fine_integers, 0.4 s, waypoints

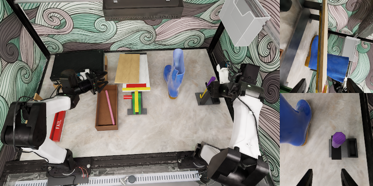R 275 -380 219, 63 6 -77, 2 -100 -6, 42. L 395 132 170, 56 -80 -22, 26 -8 96, 58. Camera -124 -23 853, 52 -2 -85, -5 -100 -1
27546,-37966,21941,-28993,85,-10318,4207,39545,13165,17031,16682,6765,3176,5805

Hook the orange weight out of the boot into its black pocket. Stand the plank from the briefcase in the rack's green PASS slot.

29330,-39702,22089,-28995,-191,-11799,4184,39550,13170,17043,16669,6768,3189,5806
